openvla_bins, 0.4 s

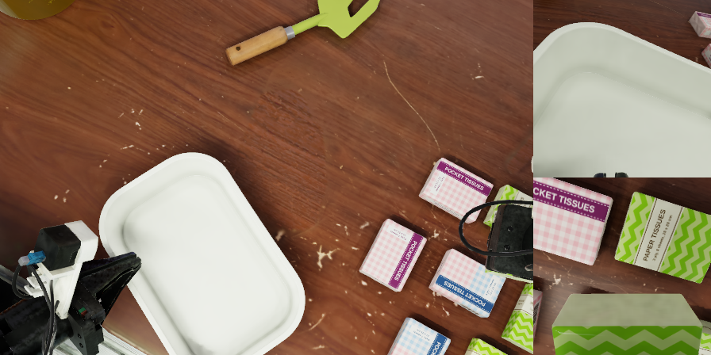R 270 73 665, 2 8 100, 98 21 -4, 41. L -151 98 675, 70 -45 55, 70 56 -44, 4. Camera 760, 0 -21 -98

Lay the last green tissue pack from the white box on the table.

172 135 139 128 134 157 75 128 128 128 127 128 127 11
